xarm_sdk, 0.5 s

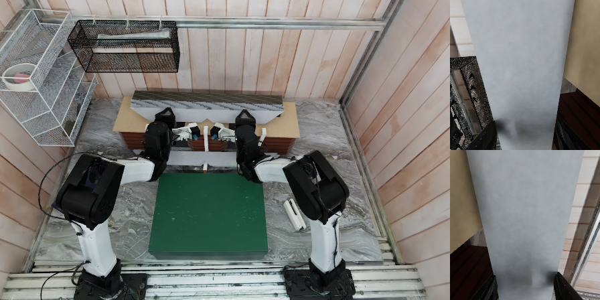R 511 -104 162, 99 -6 -15, 15 0 99, 59. L 523 162 160, 98 -5 -18, -17 3 -98, 59. Camera -123 -11 898, 56 -2 -83, -2 -100 1
right.set_servo_cartesian([510.9, -103.7, 161.8, 98.4, 0.7, 86.9])
right.set_gripper_position(548)
left.set_servo_cartesian([522.6, 162.0, 160.3, -100.1, 1.4, -93.3])
left.set_gripper_position(551)

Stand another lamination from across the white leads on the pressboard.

right.set_servo_cartesian([511.0, -104.0, 161.9, 98.3, 0.8, 86.8])
right.set_gripper_position(458)
left.set_servo_cartesian([525.2, 161.3, 160.0, -100.0, 1.4, -93.2])
left.set_gripper_position(458)
